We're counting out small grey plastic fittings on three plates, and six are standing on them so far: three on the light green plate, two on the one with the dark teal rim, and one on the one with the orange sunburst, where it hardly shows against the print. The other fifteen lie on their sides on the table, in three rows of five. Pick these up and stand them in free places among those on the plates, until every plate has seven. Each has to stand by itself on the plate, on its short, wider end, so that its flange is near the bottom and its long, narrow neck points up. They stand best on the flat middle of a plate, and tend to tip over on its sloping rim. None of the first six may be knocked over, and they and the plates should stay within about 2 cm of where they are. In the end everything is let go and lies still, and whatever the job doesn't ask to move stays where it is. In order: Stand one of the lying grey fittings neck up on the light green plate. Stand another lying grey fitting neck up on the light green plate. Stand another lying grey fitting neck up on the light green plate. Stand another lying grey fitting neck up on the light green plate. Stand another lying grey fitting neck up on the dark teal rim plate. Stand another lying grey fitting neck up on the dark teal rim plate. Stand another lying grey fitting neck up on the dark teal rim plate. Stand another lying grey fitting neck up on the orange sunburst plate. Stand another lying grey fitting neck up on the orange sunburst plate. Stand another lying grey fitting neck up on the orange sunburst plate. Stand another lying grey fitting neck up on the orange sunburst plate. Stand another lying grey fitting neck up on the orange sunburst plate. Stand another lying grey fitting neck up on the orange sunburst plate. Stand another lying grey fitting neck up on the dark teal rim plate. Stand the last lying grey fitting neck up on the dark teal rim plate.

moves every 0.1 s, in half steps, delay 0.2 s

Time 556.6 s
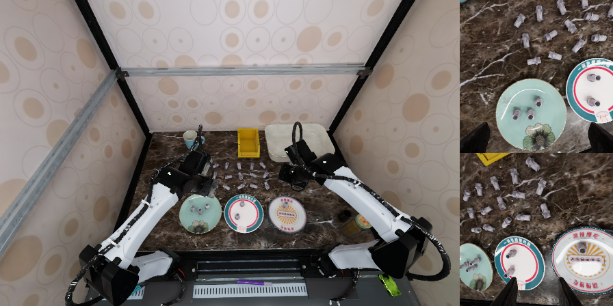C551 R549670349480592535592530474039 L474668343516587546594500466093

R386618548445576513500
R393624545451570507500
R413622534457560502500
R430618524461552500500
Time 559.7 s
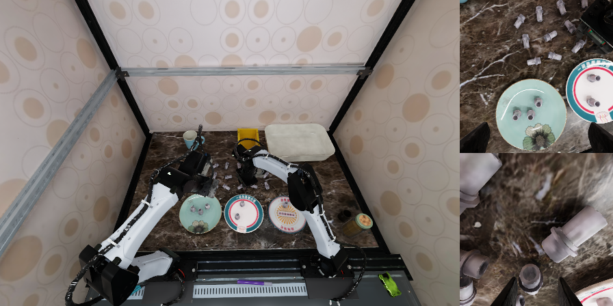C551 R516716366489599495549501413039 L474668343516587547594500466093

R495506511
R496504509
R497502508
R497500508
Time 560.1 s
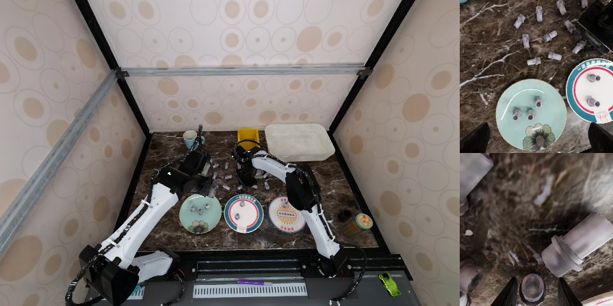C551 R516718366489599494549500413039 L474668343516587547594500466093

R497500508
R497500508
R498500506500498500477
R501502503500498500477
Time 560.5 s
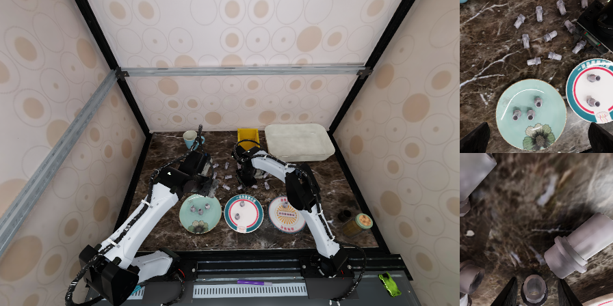C551 R515718366489599495549501413039 L474668343516587547594500466093

R502502501500498500488
R503500499498498499494
R501492498500500500494 L515490510510508492460
R501482498502500501494 L528478522521518483460
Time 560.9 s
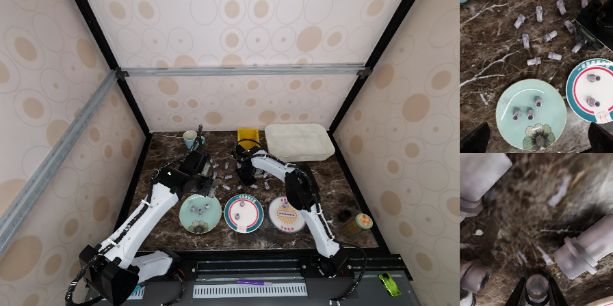C551 R515718367488599495550502413022 L474668343516587547594500466093

R486456481496496512504 L540464530537532475473
R473430462490494525500 L544458531550542469494
R456390455479492548500 L551456535566556468500
R444352451469494569500 L559454541580568468500
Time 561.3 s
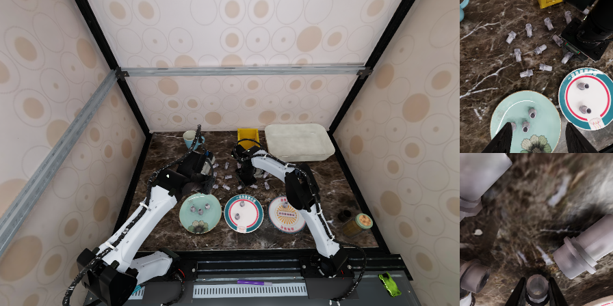C551 R515718367487599493551501414022 L478665346528580553591496459050

R439340465463496581500 L570508551569572477500
R438342481461496587500 L575556557555572487500
R443376485462496579500 L575584557535564495500
R448410481463494567500 L570592551521554498500
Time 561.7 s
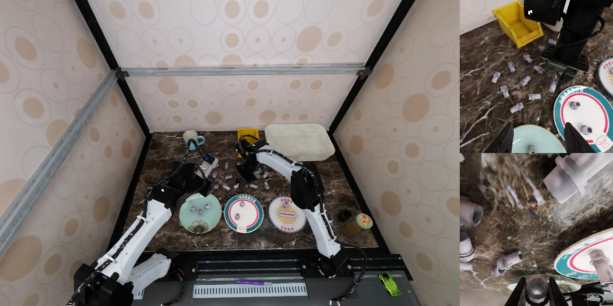C551 R508704362461589478551501414022 L485667350554559561576498435048

R459456479465494547500 L555564540515540496500
R469486481469494534500 L543546530512530496500
R480494484478496521500 L538530522508522496500
R486486485487498515500 L540524523504518498500
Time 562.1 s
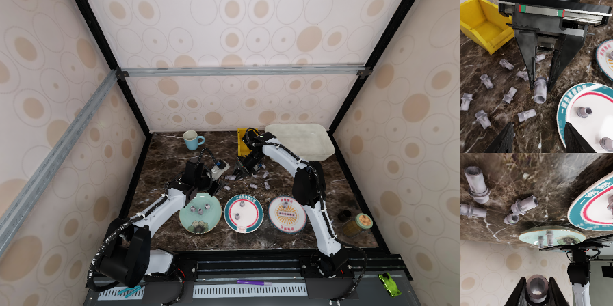C551 R503692364437570467550504414022 L494684358566558548558500419048

R490476490494498513500 L529508518504514498500
R490476493498500510500 L522492510507510497500
R492478494497500508500 L512486504508508496500
R492480494497500508500 L509488501507506497500
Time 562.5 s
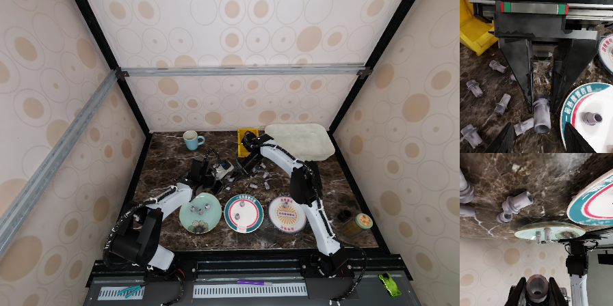C551 R501694362435565461551501414022 L498690361569559543554498416048

R495482494498500506500 L507490500507506497500
R495484497 L507490500507506497500
R497486498 L507492500505506496500
R498490499 L504494501
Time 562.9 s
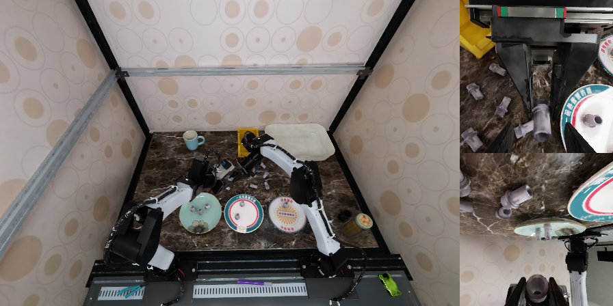C551 R501693362433563460551501414022 L499689361570558543553499415048

R500490500
R500490500
R500492500
R500492500
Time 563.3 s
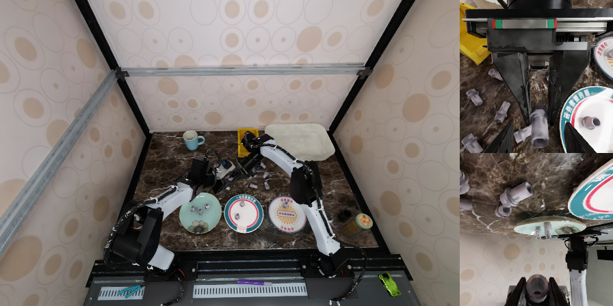C551 R500692361433562460551501414022 L500688361571556542551500414048

R502492501
R500492500
R500492500
R500496500
hold
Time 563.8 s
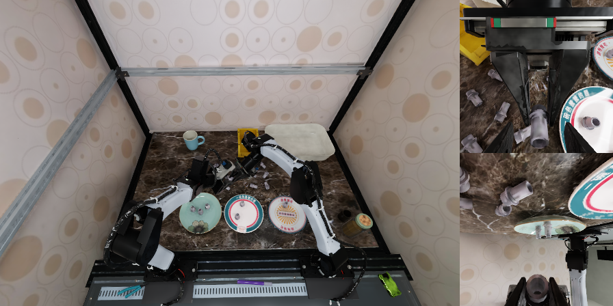C551 R500692362433562460551501414022 L500688361572556542550500414048

hold
hold
hold
L498502499499498502461
L498502499499498502461
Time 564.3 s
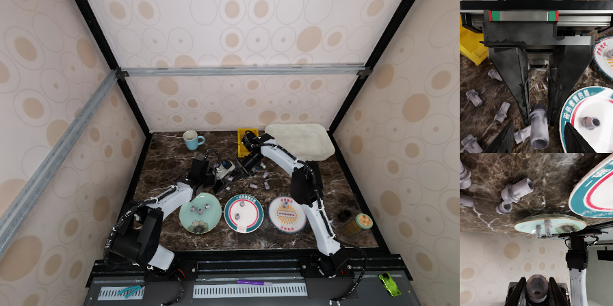C551 R500691362432562461551502414022 L500688361572556542550500414048

L498500499499498502479
L497500501499498502495
L497500501499498502495
L497500501499498502495
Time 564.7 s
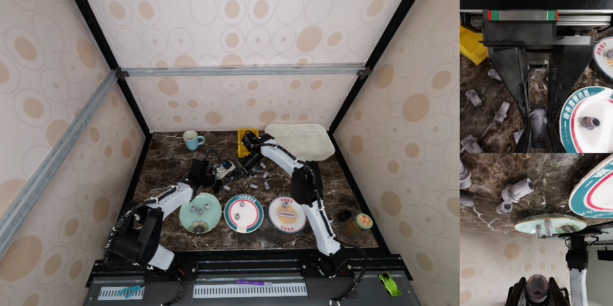C551 R500691362432562461551502414022 L500688361572556542550500414015

L497502501499498502504
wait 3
R503502499500500500517
R501502498500500500517
R511504505501500498511 L494498498502498501500
R519502511504500498500 L493492493
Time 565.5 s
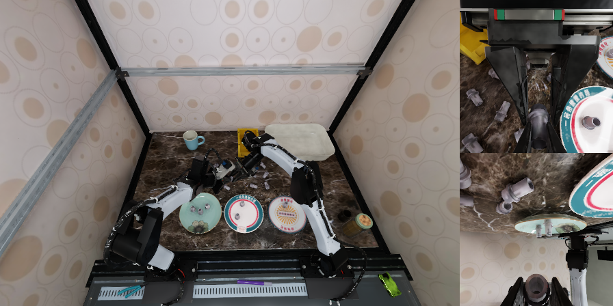C551 R500691362432562461551501414032 L499688361571556542551500414015

R534510521526488501500 L476498481497494501500
R549516531548476501500 L458504469491488503500
R554518530574456502500 L439508451484478509500
R551514528592438501500 L427516437476468513500
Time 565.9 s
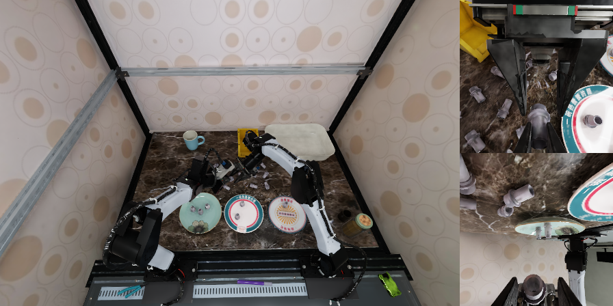C551 R503692363433564462553505415038 L498688361569557544553501415015

R546512525605420500500 L420520425473464515500
R545514526612408497500 L417524420471462517500
R546520525609396490500 L411532418467460519500
R545524524608388485500 L410542416467458519500
